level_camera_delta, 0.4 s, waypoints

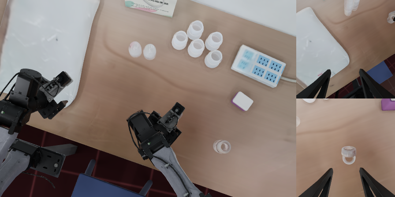R 60 1352 37, 30 88 38, 79 0 -62, 65. L -281 1246 122, 36 89 28, 62 -1 -78, 69. Camera 1412, 0 100 9, 100 0 0

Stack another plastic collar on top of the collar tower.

R504497496500501499501 L500501500500501499501
